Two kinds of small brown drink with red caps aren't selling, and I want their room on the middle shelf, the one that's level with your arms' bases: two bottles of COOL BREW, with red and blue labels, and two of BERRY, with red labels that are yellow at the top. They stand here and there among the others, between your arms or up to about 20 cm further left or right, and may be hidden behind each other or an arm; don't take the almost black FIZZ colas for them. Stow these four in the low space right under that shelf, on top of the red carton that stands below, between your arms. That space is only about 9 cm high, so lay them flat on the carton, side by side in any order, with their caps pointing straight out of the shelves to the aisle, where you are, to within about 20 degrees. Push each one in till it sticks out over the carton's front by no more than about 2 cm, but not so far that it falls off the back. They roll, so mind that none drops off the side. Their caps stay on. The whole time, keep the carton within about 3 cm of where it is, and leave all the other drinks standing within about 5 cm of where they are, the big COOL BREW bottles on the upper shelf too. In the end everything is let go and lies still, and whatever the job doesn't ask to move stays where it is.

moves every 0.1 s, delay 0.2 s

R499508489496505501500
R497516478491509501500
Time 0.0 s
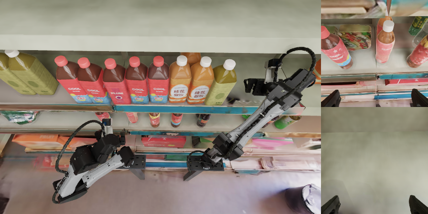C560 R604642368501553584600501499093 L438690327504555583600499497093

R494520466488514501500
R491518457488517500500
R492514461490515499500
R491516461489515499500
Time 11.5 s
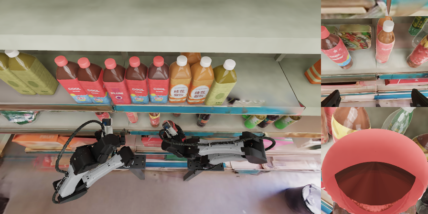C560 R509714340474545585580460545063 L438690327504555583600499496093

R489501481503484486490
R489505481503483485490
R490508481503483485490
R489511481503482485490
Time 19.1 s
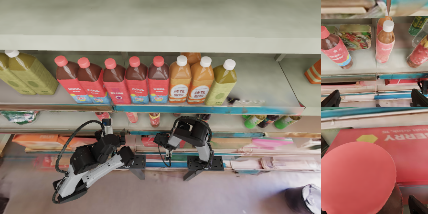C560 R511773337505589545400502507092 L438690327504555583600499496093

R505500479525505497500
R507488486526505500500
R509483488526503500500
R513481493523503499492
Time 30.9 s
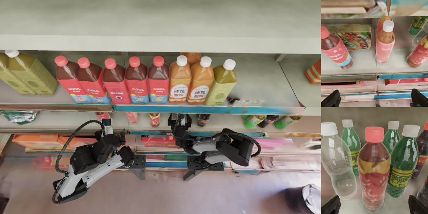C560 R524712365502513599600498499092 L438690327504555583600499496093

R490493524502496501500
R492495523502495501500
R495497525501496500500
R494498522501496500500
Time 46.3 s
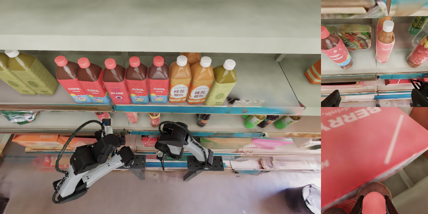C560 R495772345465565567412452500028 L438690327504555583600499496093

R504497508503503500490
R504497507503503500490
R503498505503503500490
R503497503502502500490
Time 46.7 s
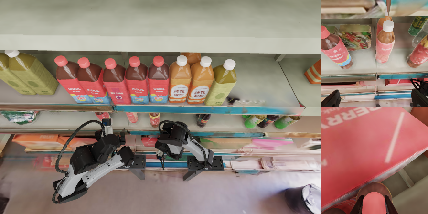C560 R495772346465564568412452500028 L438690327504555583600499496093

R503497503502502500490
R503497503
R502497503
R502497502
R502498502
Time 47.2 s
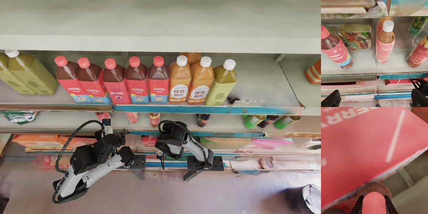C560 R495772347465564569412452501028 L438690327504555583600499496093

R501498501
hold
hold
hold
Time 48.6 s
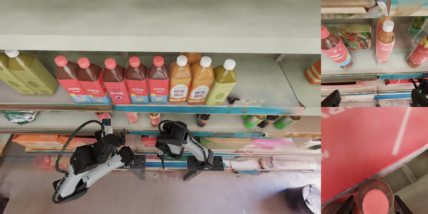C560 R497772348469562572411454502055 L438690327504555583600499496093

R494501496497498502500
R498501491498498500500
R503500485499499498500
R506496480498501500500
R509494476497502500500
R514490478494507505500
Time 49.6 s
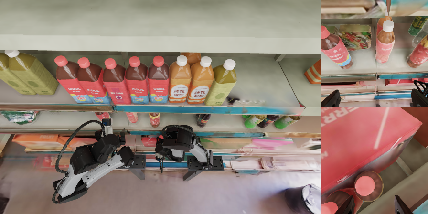C560 R497763341465559573420441509055 L438690327504555583600499496093

R518486490490516516500
R516488491490516516500
R514489492490516517500
R510489494491516517500
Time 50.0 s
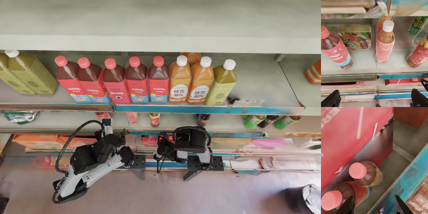C560 R498755339463556574438425525055 L438690327504555583600499496093

R508490495491516517500
R506489497492516518510
R503488498492516518510
R502487498492517519512
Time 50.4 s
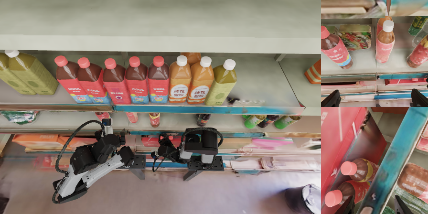C560 R498748338462552576461416538059 L438690327504555583600499496093

R500487498492517520507
R501487498492517520510
R502489499492517519507
R502488500492517519510
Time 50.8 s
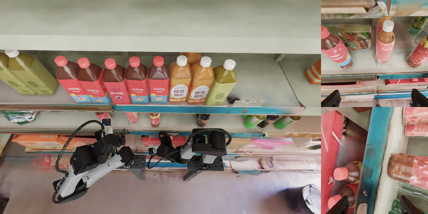C560 R497742338463548579489413548073 L438690327504555583600499496093

R501487500492517520507
R501487500493517520510
R501487500493517520507
R501487501493517520507
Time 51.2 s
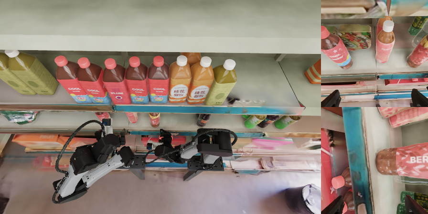C560 R495737339466545583517417552085 L438690327504555583600499496093

R501486501493517520500
R500486501493517521500
R500486501493516521500
R501486501494516521500
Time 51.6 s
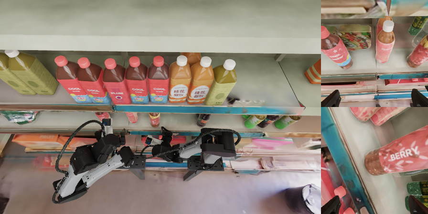C560 R494731340470542585544427552092 L438690327504555583600499496093

R502486501494517520500
R501485502494517521500
R501485502494517521500
R502486502494516521500
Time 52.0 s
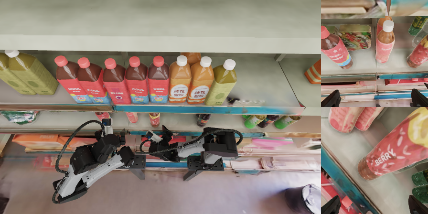C560 R492726342474540588568443546092 L438690327504555583600499496093

R503487502494516520500
R503486502494517520500
R503486503494517520500
R503486504495517520500
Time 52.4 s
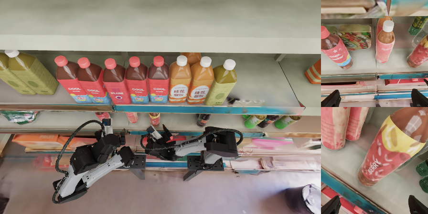C560 R490721342478539589586464537092 L438690327504555583600499496093

R505489504495517519500
R505493502495515518500
R505496502494514516500
R506502502496510509500
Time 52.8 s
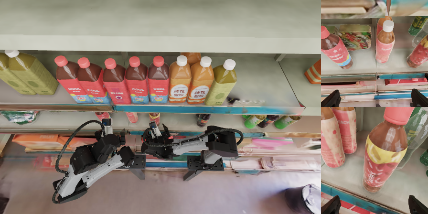C560 R488715343481539590596489525092 L438690327504555583600499496093

R507504501497506503500
R507507501499504498500
R507507501499502496500
R506506501500502495500
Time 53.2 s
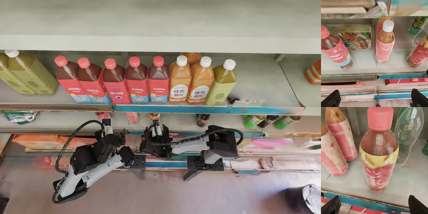C560 R488714343483540590598501518092 L438690327504555583600499496093

R505505501500501495500
R504505501500501495500
R503502501500500497500
hold
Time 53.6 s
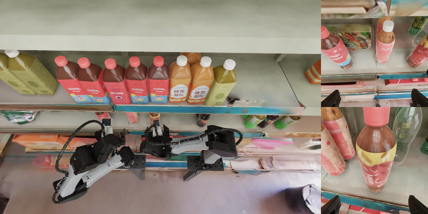C560 R489715343485541590599499517092 L438690327504555583600499496093

hold
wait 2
R499502511
R499505522498498500500
R494503531
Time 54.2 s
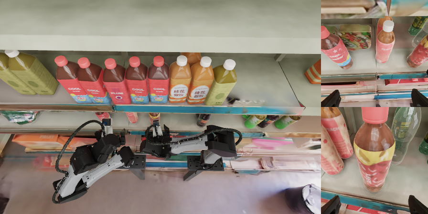C560 R490715344486541590599498516092 L438690327504555583600499496093

R487502528498496502500
R480498522499495504500
R479499517499494504500
R480498515499495504500
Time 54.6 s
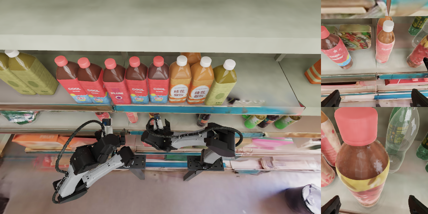C560 R490716355489541590599497513092 L438690327504555583600499496093

R481495511499495504500
R484496509500496503500
R488499507500496502500
R492501508499497501500
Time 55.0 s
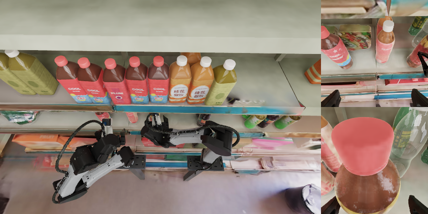C560 R488715360488541590599498514092 L438690327504555583600499496093

R493502508499497502500
R493502508499497502500
R492502507499497502500
R492502503499497502500
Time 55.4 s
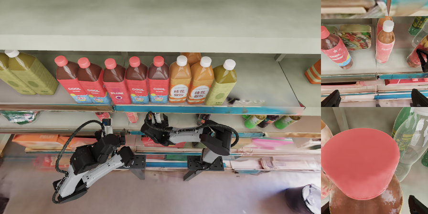C560 R488715362489541591599496514092 L438690327504555583600499496093

R491501501499497502500
R491500499499497503500
R491500499499497503500
R491500499499497503500
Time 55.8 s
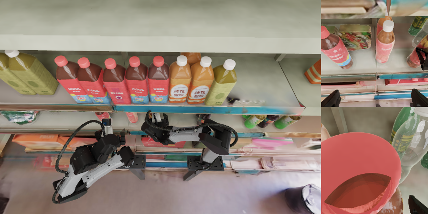C560 R489716364490541591599495514092 L438690327504555583600499496093

R491500499499497503500
R492500499499497503500
R494500500500498502500
R496499500
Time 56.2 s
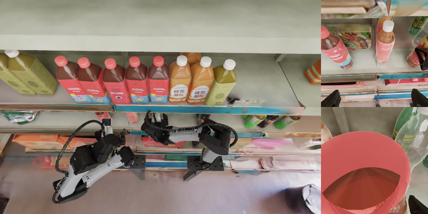C560 R487716364488541590599497515092 L438690327504555583600499496093

hold
hold
hold
hold
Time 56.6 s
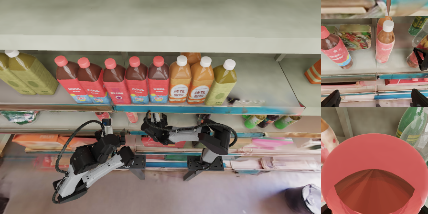C560 R486716364486541590599498516092 L438690327504555583600499496093

R500500500500500500460
R500500500500500500460
R500500500500500500460
R501500500500500500460
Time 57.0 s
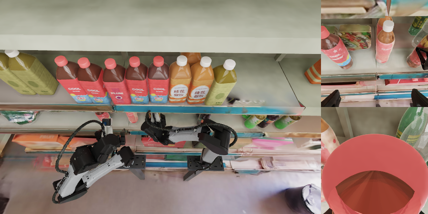C560 R486716364486541590599498516064 L438690327504555583600499496093

R501500500500500500460
R501500500500500500460
R501481500504503504490
R501462500508505509490
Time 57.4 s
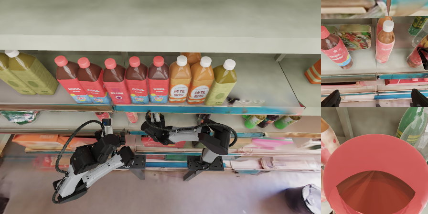C560 R486716364486541590599498516063 L438690327504555583600499496093

R503463489509502503490
R506465478510498498490
R506466468511494493490
R510470465511491489490
R513477468509490486490
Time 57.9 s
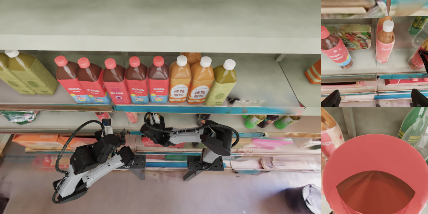C560 R485714357481541589597492524063 L438690327504555583600499496093

R513482472508489485490
R513484475508489485490
R513486475508488484490
R513490476507487484490
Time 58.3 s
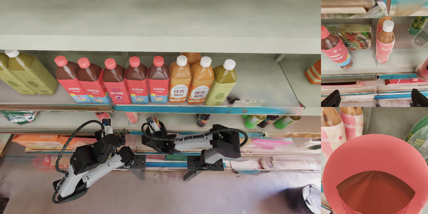C560 R486713345474544586588474540063 L438690327504555583600499496093

R513494478506487483490
R513500480506486482490
R513503481505486481490
R514506482505486481490
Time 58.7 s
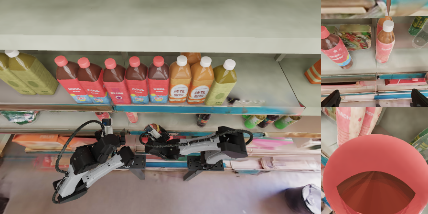C560 R489716336469549581572457554063 L438690327504555583600499496093

R514507483505486481490
R514509485505485481490
R514511486505485481490
R515512487505485481490
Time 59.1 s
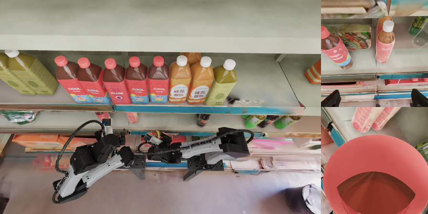C560 R492723329467557575550443565063 L438690327504555583600499496093

R514513487504485481490
R515515488504484480490
R515516489504484479490
R517519490505483478490
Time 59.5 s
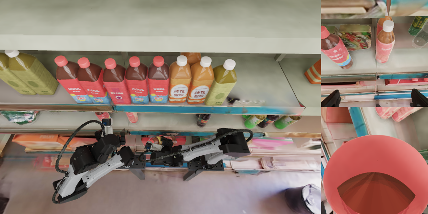C560 R496730324468565569526436573063 L438690327504555583600499496093

R517521490505483477490
R518523490505482477490
R518523491504482477490
R519522492504482477490
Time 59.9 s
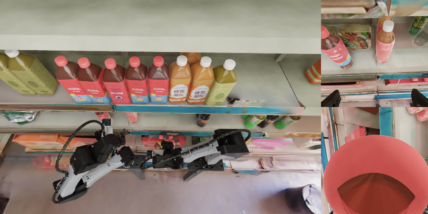C560 R500738319472573562499435576063 L438690327504555583600499496093

R519522492504482477490
R519522493504481477490
R520522494504481476490
R520521496503481476490
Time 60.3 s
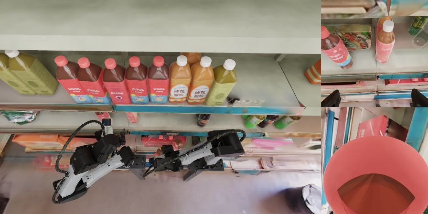C560 R504746315478580556472440575063 L438690327504555583600499496093

R519520496503481476490
R517519498502481477490
R517518499502481476490
R518516502502482475490
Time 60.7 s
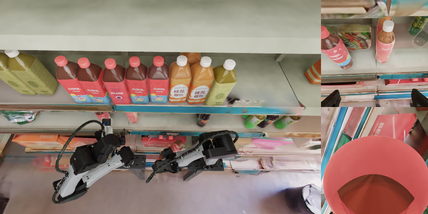C560 R508754312486585550447451569063 L438690327504555583600499496093

R520515504502483474490
R520512506501483474490
R522510510501484473490
R525508513501484472490
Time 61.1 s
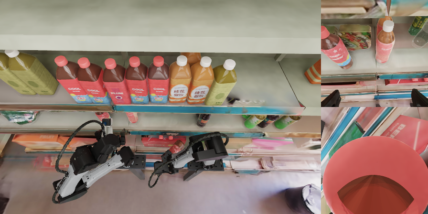C560 R511761310497589546427467560063 L438690327504555583600499496093

R527507516500483470490
R530504519500482469490
R532502523499482468490
R536498527500481467490
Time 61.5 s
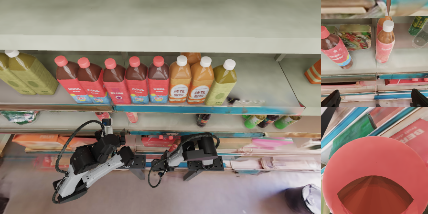C560 R514765313509590543415485550063 L438690327504555583600499496093

R538495531500481466490
R542492532500481465490
R544490533499480464490
R546487535499479464490
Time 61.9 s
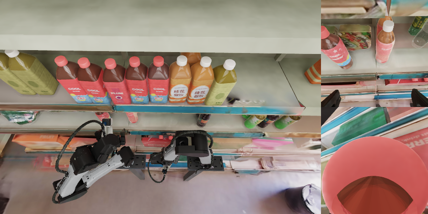C560 R518768320522589540408506538063 L438690327504555583600499496093

R547485536498478463490
R543485540499476464490
R538485542499475466490
R531485532500479472490
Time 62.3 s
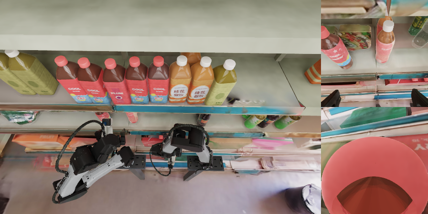C560 R525768329535585539407528523063 L438690327504555583600499496093

R524487530502483477490
R519490527503487481490
R517491528503490483490
R515490522504492486490
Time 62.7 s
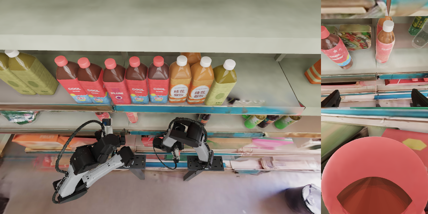C560 R529768337541581541410542508063 L438690327504555583600499496093

R514492513503493489490
R515495505502494490490
R516497501500496491490
R516499499499497491490
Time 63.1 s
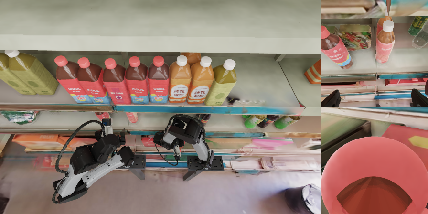C560 R530769341542581541411545505063 L438690327504555583600499496093

R517499496498497491490
R517501495497498492490
R517501494497498492490
R517499495498498492490
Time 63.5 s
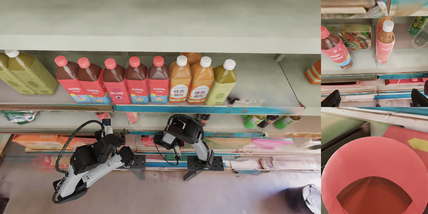C560 R530771341542581540411545503063 L438690327504555583600499496093

R517497496498498492490
R517496496499498492490
R517496496499498492490
R517495496499498492490
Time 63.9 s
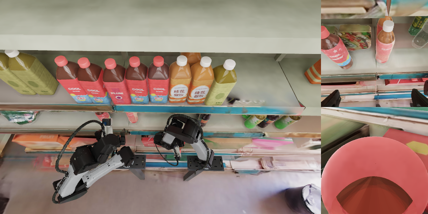C560 R530772340542582540411545503063 L438690327504555583600499496093

R517495496499498492490
R517495496499498492490
R516495496499499492490
R514496496499500493490
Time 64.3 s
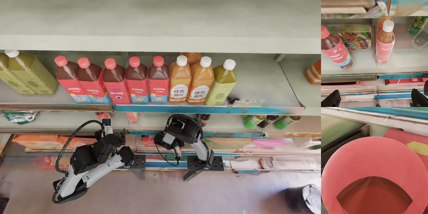C560 R531772340542581540411546501063 L438690327504555583600499496093

R511496497499500494490
R508497498499500496490
R502498501
R499499502
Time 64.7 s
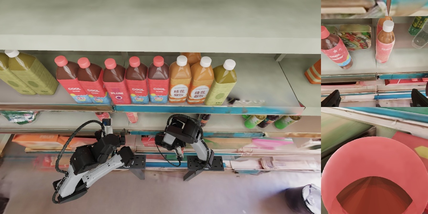C560 R534771339547579539414551500063 L438690327504555583600499496093

R498499503
R497499503
R497499503
R497499503
R497499502
R498499502
R498499502
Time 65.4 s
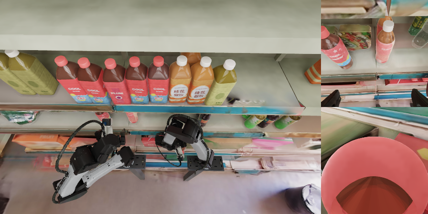C560 R535771339547579538414551500063 L438690327504555583600499496093

R499500502
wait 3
R500500501501500500530
R499500501501500501530
R499500500501501501526
